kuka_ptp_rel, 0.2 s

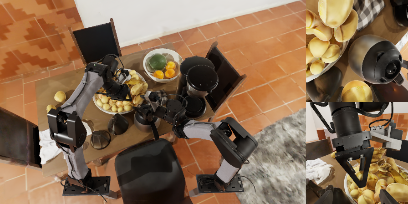R joints 41 100 46 54 -21 -1, 327 61 205, 47 88 -2, 88 -47 -1, 65. L joints -17 112 106 -75 26 0, 368 124 169, 1 -44 -90, -33 -85 42, 36. Camera -103 4 934, 51 -1 -86, -2 -100 0

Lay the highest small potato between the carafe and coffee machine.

R: GRIP(64.3)
L: PTP_REL {A1 0.07, A2 -0.14, A3 0.03, A4 -0.77, A5 1.70, A6 0.49}
L: GRIP(0.0)
